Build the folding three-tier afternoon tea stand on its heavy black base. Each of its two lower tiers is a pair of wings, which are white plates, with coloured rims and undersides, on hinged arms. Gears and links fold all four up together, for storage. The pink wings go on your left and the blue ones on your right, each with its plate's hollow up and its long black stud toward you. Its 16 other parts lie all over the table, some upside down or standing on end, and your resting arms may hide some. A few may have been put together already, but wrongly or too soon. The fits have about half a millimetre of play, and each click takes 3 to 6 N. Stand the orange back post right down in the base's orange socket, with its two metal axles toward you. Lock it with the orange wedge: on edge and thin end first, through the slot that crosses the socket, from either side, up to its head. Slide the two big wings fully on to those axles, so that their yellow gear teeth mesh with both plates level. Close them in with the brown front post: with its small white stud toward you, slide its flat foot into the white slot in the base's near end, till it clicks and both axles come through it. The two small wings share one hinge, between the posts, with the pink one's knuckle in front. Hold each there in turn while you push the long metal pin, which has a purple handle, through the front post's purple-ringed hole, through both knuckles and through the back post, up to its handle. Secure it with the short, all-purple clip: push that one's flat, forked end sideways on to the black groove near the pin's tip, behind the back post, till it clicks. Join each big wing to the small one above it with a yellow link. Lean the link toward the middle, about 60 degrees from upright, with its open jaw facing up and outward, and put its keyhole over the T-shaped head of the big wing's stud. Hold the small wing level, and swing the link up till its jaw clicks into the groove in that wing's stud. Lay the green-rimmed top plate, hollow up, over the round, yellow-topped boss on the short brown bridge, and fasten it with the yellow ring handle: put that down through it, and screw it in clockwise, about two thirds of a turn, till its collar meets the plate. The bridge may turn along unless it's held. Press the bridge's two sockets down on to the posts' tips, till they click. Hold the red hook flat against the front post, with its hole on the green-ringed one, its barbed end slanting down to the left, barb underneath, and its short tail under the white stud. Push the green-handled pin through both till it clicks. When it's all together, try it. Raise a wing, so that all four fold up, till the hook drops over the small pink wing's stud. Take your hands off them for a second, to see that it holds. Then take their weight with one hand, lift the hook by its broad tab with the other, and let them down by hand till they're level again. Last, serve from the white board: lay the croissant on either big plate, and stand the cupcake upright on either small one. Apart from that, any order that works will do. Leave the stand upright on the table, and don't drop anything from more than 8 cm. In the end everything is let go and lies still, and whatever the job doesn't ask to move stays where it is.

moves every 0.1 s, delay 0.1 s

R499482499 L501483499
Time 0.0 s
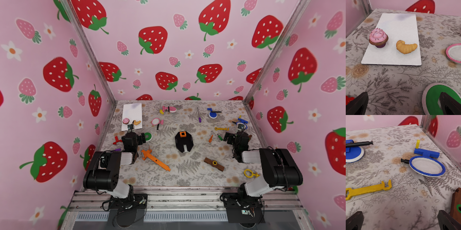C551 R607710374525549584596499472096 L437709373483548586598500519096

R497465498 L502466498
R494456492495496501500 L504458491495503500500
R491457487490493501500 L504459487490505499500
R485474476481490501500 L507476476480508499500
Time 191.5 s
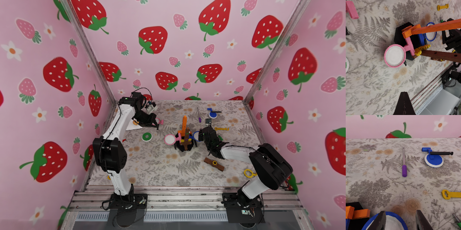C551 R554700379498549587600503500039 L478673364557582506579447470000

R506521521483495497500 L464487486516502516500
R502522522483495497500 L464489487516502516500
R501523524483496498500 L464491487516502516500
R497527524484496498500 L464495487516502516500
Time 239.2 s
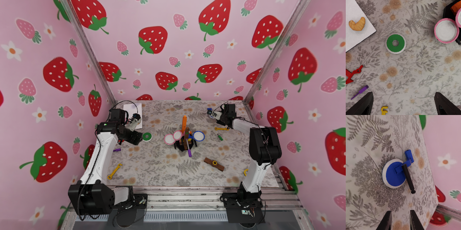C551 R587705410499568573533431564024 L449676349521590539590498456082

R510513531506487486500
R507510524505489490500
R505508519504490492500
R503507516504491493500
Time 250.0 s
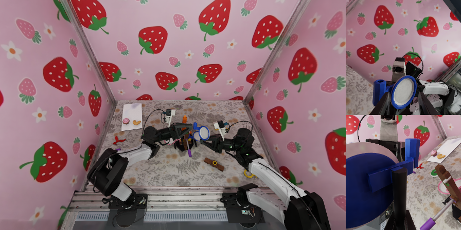C551 R537659334402506520519564575011 L524643343595472513489432428039

R496482489500504510490 L500502500
R498483490501504509490 L500502500
R500483493502504508490 L500502500
R500484494502504507490 L500502500
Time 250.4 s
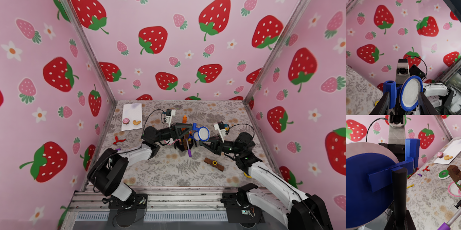C551 R535657330402500519514568572011 L525643343595472512489432428039

R500486494501504507490
R500487493501504507490 L500502500
R501488494502504507490
R502489497503504505490
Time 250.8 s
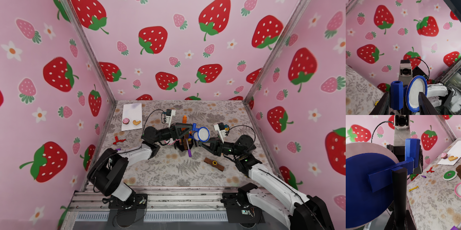C551 R533655328402497519511570570011 L525643343595472512489432428039

R503490499504505504490
R504491500504505504490
R504491500504504503490
R504492500504504503490
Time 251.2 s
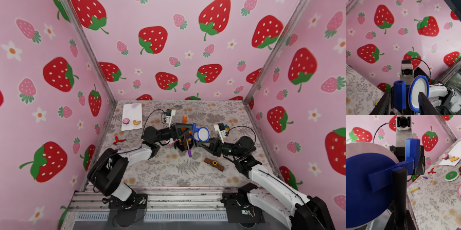C551 R533654328402495520511571570011 L525643343595472512489432428039

R504493500504503503490
R504494499504503502490
R502496500503502502490
R501497501
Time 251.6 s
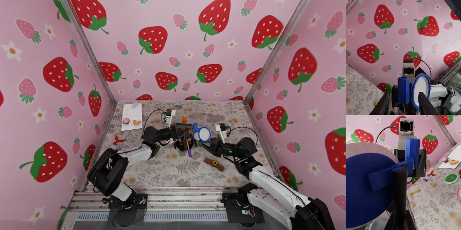C551 R534653328403493522511569571011 L525643343595472512489431428039

hold
hold
R500502500
R500503500
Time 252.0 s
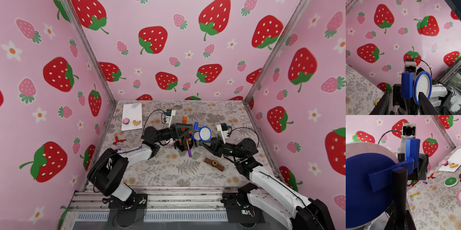C551 R534652328403491523511568573011 L525643343595472512489431428039

R500503500
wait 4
L506497501
L510495502501501500500
L511493502
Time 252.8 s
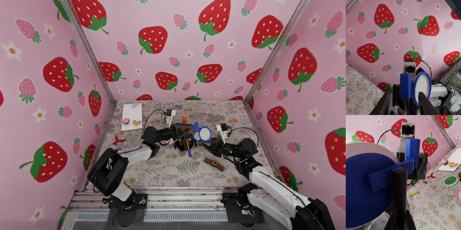C551 R534652328403491523511568572011 L525644343595473512489431428039

L512489503
L510486502
L510486503503499498500
L508488504
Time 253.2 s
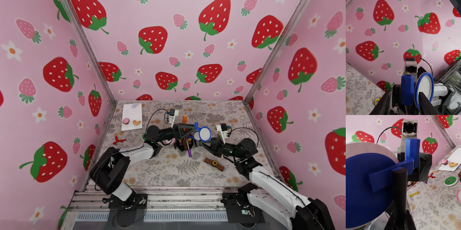C551 R534652328403491523511568572011 L528644343596474510489431429039

L508488505502498498500
L508487505501498498500
L509486505501498498500
L507487505501498498500
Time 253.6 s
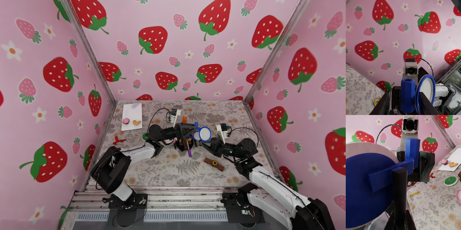C551 R534652328403491523511568572011 L530643343596474509488431429039

L504489505502497498500
L502490505502497498500
L502490504502497498500
L502490504502498498500
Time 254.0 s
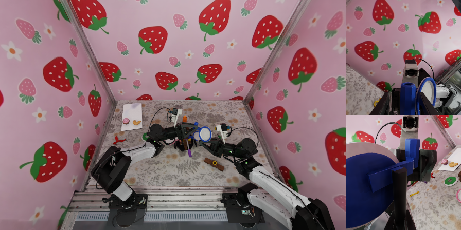C551 R534652328403491523511568572011 L531643343596475510489431429039

L502489504501498498500
L501490503501498498500
L501494502
L500497500
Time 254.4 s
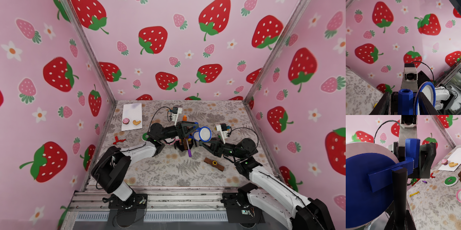C551 R534652328403491523511568572011 L532641344596473511489432428039

hold
L499498500
L499498499
L500498499
L500498499
L499498499
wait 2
L500499499501501500461
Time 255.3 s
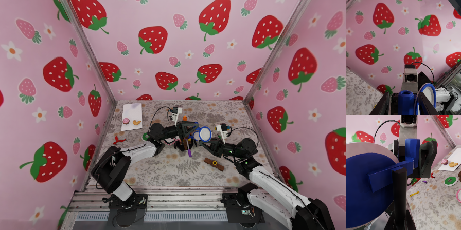C551 R534652328403491523511568572011 L532641344596473512490432428039

L500499499501501500461
L500499499501501500484
L499499499500501500484
L500499499500501500484
L500500499
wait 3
R500499500500500500514
R500499500500500500514
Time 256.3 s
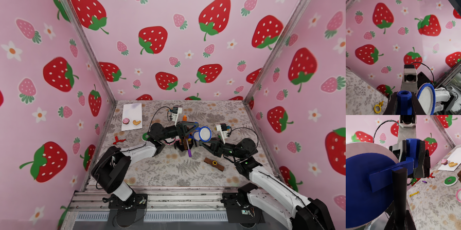C551 R534652328403492523511569572011 L532641344596473512489432428017

R500499500500500500512
hold
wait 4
R508500498
R514501497
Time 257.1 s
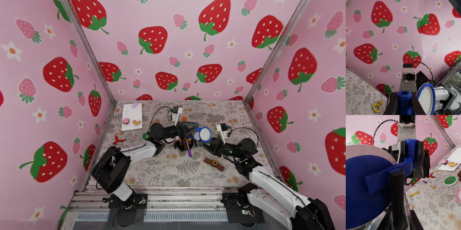C551 R534652328403492523511569572023 L532641344596473510489432428017

R516502496
R514505494
R510507494497498499500
R509506494497498499500
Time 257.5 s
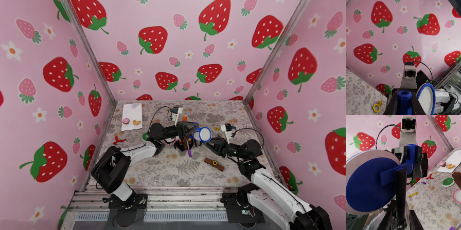C551 R539651327403490524512567573023 L532640344596473510488432428017

R509507495497498499500
R509508496497499499500
R509508496496499499500
R507507496497499499500
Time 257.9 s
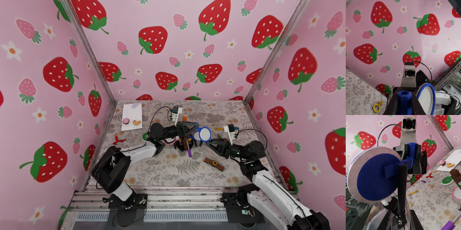C551 R542652326403491523512567573023 L532640344596473510488432428017

R504506497497499500500
R502507498496499500500
R501506499497499500500
R501504500
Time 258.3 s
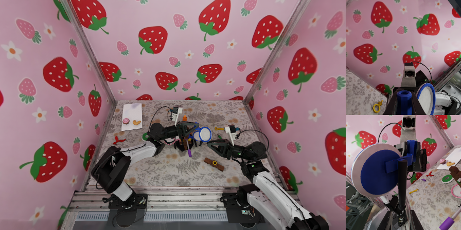C551 R543652325403491523511568573023 L532640344596473510488432428017

R501504500
R501504500
R501503501
hold
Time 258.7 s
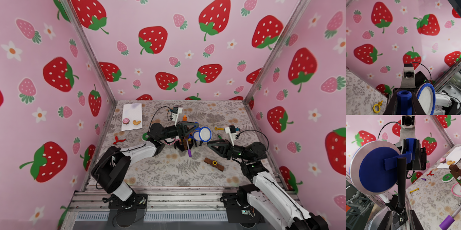C551 R544653325403492522511568572023 L532640344596473510488432428017

hold
hold
L487509502498497504490
L475518503496495509490
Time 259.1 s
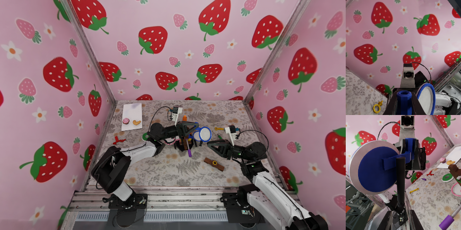C551 R544653325403492522511568572023 L532640344596473511489432428017

L468522502495494511490
L463521500496495513490
L464523497496496514490
L465530496494497516490
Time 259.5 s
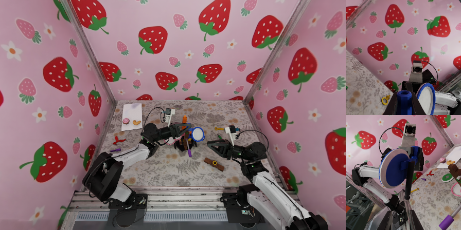C551 R544653325403492522511568572023 L522646346596482520501428431017

L465534495493497517490
L465536495492498517490
L466537494492498517490
L466539493491498517490
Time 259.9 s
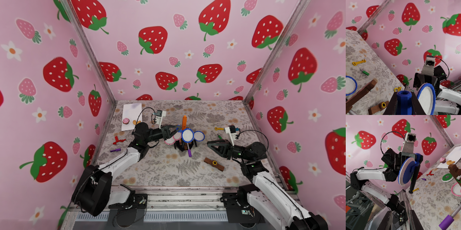C551 R544653325403492522511568572023 L510653348595496530517425436017

L466540491491499517490
L466540491491499517490
L466540490490499516490
L467540489490500516490
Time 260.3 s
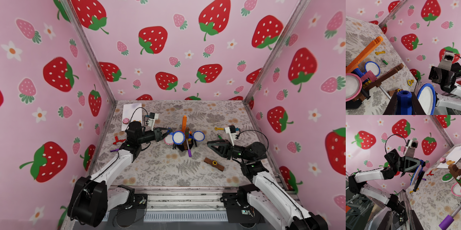C551 R544653325403492522511569572023 L498662350592514537534425444017

L469536488491500515490
L469533488492500514490
L470529488493500514490
L471525490495500513490
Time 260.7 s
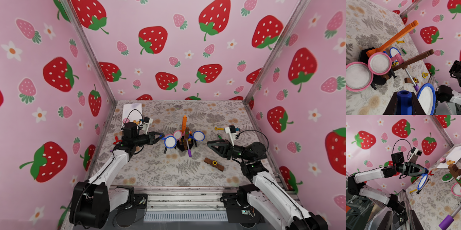C551 R544653325403492522511569572023 L486675350585532541549425455017

L471525491495500513490
L470529493494499514490
L470530494493498514490
L471532494493498514490
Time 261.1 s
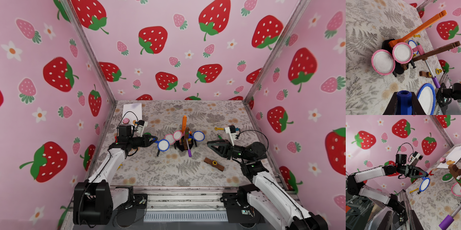C551 R544653325403492522511569572023 L476684349578546542561431462017

L470531494493497514490
L471530495494497513490
L471530496494497513490
L472530496494497513490
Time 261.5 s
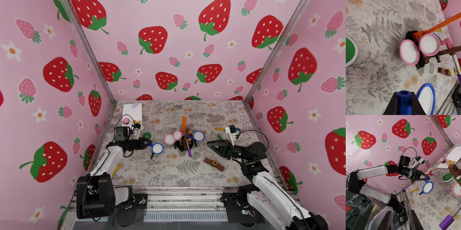C551 R544653325403492522511569572023 L466695350568560543573438471017

L474530495493497512490
L481522494494498509490
L485520493495499508490
L487518493495499506490
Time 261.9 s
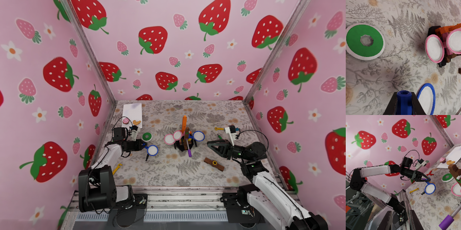C551 R544653325403492522511569572023 L458703350557570543582447478017

L488517493495499505490
L490516492495499504490
L493513492496500503490
L495512492496500502490
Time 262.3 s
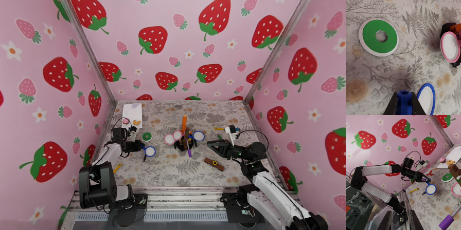C551 R544653325403492522511569572023 L454707351551575543586452482017

L495511493496500501490
L496511493496500501490
L496510493497500501490
L497508493
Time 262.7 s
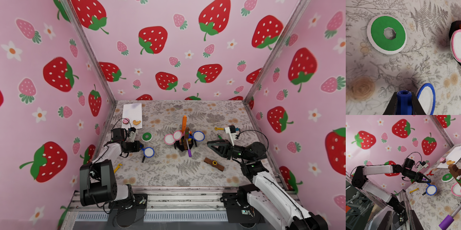C551 R544653325403492522511569572023 L452710351547578542588455484017

L499506492
L501505492
L503504492497501498490
L503503492497501498490
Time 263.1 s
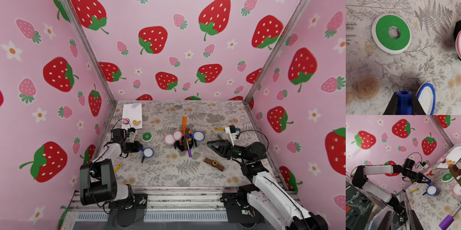C551 R544653325403492522511569572023 L450711351546578542589456485017

L503503492497501498490
L504503492497501498490
L504502493497501498490
L503502493498501498490
L503501495
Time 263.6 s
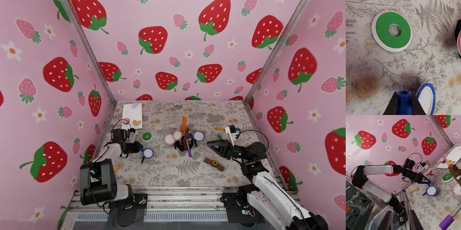C551 R544653325403492522511569572023 L451711350546579541589456485017

L503500497
L502498499
L502497501
L501497501
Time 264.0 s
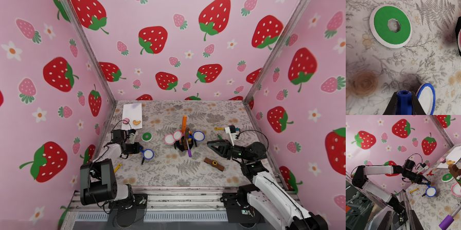C551 R544653325403492522511569572023 L451712349547579539588455485017

L501498501
L500498501
L500498501
L500498501
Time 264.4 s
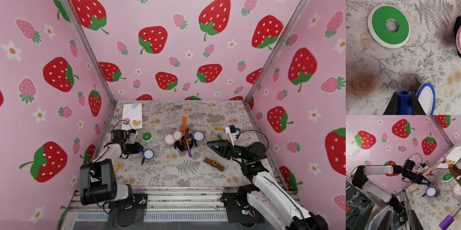C551 R544653325403492522511569572023 L451712349547579540588455485017

L499498501
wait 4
L500503501
L500507501
L499509500
L499512500
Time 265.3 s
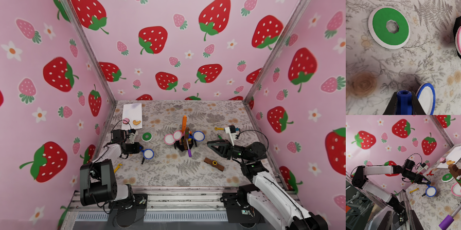C551 R544653325403492522511569572023 L451712349547578540588455485017

L499513500
L500514501
L500511501
L500509501
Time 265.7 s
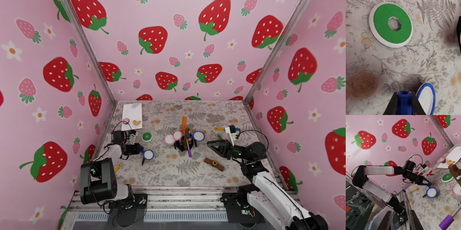C551 R544653325403492522511569572024 L451714348547578540588455485017

L500506501
L500506501
L500506500
L501506500
